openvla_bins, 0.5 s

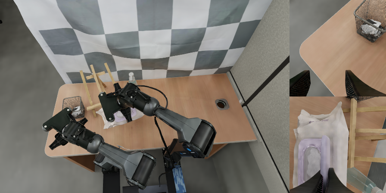R -111 40 775, -27 21 94, -36 -93 11, 2. L -336 159 755, -47 20 86, 64 -59 49, 45. Camera 913, -3 -52 -85

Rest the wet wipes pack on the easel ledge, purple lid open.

89 101 123 140 121 127 0 128 128 128 128 128 128 113
